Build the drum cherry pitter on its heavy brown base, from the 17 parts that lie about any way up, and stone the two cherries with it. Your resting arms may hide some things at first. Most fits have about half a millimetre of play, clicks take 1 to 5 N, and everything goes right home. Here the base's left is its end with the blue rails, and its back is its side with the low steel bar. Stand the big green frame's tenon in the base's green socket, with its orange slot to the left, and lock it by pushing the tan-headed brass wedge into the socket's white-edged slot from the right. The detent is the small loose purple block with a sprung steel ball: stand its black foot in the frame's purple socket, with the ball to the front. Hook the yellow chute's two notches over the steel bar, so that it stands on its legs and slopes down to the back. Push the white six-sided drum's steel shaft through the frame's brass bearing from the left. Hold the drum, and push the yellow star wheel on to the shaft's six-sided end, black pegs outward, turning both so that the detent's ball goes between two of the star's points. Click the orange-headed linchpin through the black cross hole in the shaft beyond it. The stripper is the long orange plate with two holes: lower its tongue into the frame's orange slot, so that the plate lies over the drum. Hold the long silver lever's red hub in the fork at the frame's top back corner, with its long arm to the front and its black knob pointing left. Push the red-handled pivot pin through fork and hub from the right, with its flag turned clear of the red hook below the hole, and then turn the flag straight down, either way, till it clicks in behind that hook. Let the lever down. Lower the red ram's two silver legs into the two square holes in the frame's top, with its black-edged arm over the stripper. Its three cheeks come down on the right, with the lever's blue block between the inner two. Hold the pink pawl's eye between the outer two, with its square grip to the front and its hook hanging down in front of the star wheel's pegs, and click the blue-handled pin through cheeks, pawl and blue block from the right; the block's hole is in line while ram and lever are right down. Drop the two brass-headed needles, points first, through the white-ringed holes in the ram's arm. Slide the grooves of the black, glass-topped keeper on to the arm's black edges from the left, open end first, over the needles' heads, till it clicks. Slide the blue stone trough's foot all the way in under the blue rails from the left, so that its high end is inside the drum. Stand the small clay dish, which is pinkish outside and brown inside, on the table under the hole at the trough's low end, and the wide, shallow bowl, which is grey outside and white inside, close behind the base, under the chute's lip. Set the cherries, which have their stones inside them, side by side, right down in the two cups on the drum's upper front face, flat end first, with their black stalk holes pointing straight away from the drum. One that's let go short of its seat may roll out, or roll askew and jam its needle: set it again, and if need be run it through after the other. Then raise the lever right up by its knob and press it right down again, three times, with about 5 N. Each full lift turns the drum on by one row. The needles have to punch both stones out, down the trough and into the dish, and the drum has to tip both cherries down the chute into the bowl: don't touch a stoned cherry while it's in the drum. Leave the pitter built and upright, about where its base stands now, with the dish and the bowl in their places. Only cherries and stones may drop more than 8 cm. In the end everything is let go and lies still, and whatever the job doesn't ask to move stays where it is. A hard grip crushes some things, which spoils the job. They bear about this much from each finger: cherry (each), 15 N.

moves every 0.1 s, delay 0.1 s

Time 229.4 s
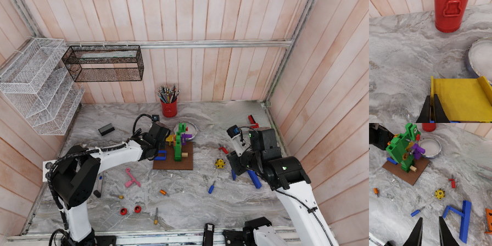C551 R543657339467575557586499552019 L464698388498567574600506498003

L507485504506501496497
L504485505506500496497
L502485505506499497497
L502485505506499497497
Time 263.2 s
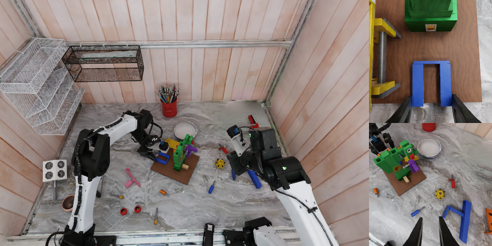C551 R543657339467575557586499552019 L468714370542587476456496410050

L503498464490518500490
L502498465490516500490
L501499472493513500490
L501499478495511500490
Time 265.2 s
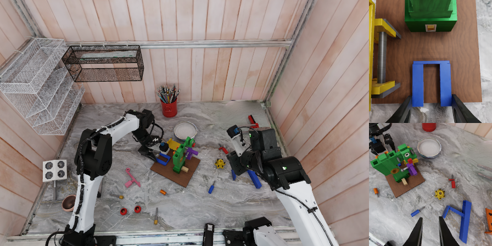C551 R543657339467575557586499552019 L469714370541587473451496413050

L499501498502504500490
L498501498501503500490
L498501499
L498501499
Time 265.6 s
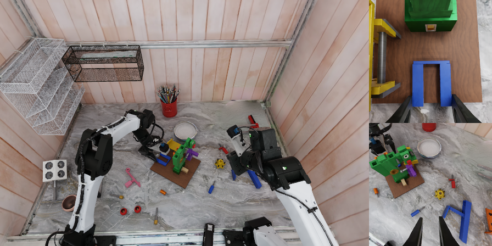C551 R543657339467575557586499552019 L469714370541587473449497414050

R496502512501496498500 L498498500498497501516
R491503524502492497500 L498495502496491502516
R487510542501489496508 L492486503495491502513
R483514555501488496508 L486477506495490502500
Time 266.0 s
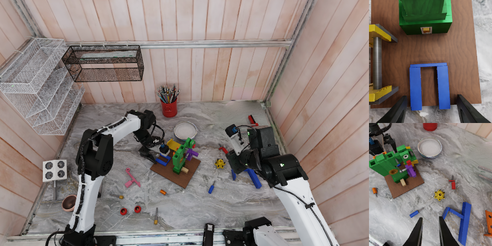C551 R542660344467577554583498555023 L470714368540587471446497416065

R482518564502488496505 L481468511496489503500
R480520568502488497500 L477464512497487503500
R479518569503489498500 L469463511498477505500
R478519570503490499500 L463462508499469507500
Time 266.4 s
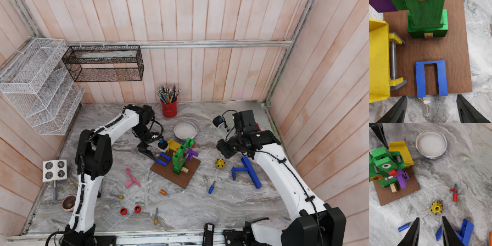C551 R536671364466583544577498563027 L467707371540587472447497416065

R478522566502491499500 L458450497501457508500
R478524563500492499500 L457437493505447508500
R477524560499492499500 L457431487507441506500
R478525557498493499500 L459433487508438503500
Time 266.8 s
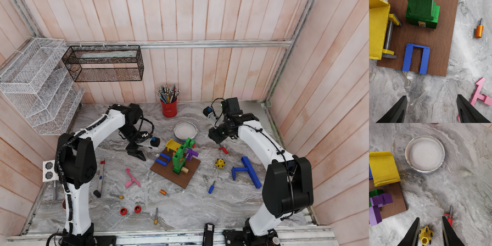C551 R531682385466585539574498568027 L455693362538591485476494403065

R478524550498493499500 L460442487507436500500
R478524544497493499500 L461450486506436497500
R478523537496493499500 L463456486506438493500
R479523533495493499500 L464458486507439490500
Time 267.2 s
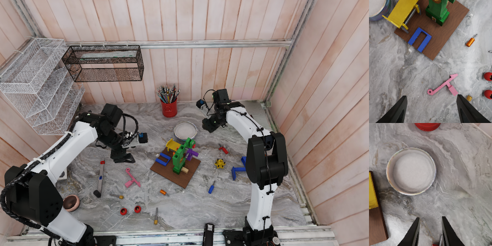C551 R526689403466586537571498570027 L445678352537592510523502403065

R481523528495494500500 L466462487507442487500
R482523525495495500500 L467464488507444485500
R483524518496495500500 L469469490507448484500
R483525513497496500500 L471472491507451483500
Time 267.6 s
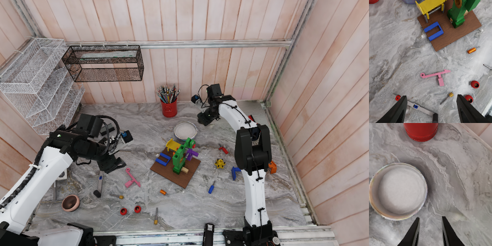C551 R522695415465586536569498572027 L436669342535588531560505420065

R484523503497496500500 L474476493508457482500
R486519499497497500500 L476478495508460482500
R489512499498497501500 L479479499509467484500
R491508500 L483478502510472485500
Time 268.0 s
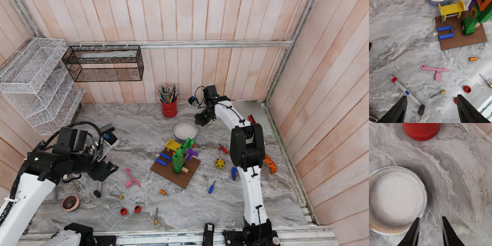C551 R519699416465587533568499573027 L430665335533583545580501439065

R493507500 L487481507509478488500
R493507500 L490485509507482490500
R493507500 L492487512506484491500
R493507500 L492488512506485492500
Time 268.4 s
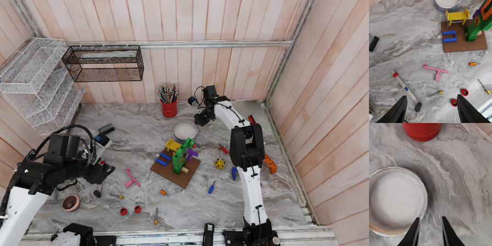C551 R519699416465587534568499573027 L429663334532581549584500445065

R493507500 L493488512506486492500
R493507500 L493487512506486492500
R493507499 L493487512506487492500
R493507499 L493487512506487492500
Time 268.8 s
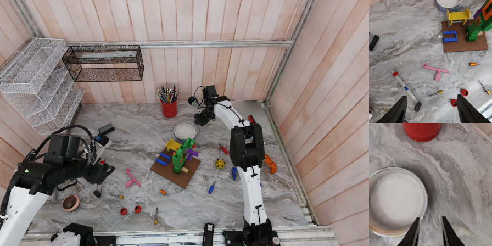C551 R519699416465587534568499573027 L429664334532581549584500446065

R493507499 L493487512506487492500
R494507499 L494487512506487492500
R493507499 L494487512506487492500
R493507499 L496488510506489493500
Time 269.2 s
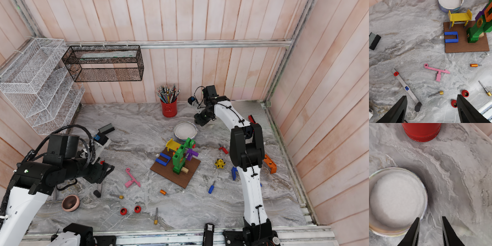C551 R519699416465587534568499573027 L428663335531580551585500448065

R493507499 L496489509505490493500
R494507499 L496490508505490494500
R493507499 L496490508504490494500
R494506499 L497490508504490494500
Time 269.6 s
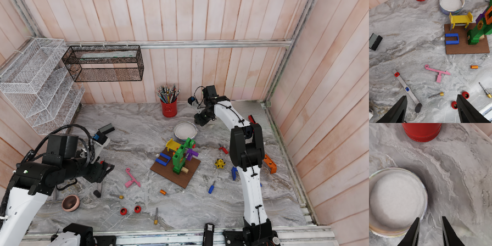C551 R519700416464587533568499574027 L428663335531580552586500448065

R494505499 L497490508504490494500
R495504499 L497490508504490494500
R495503499 L496490508504490494500
R495504499 L496490508504491493500
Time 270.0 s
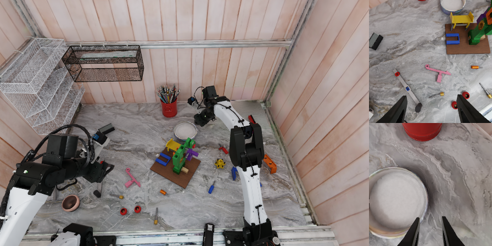C551 R518700416464587533568500574027 L427663335531580552586500449065

R495504499 L497490508504491494500
R495504499 L498490508504491494500
R495504499 L498490507504491493500
R495504499 L498490507504491494500
R495503499 L498490508504491494500
R497502499 L498490507504491494500
L497490508504491493500
L497490508504491493500
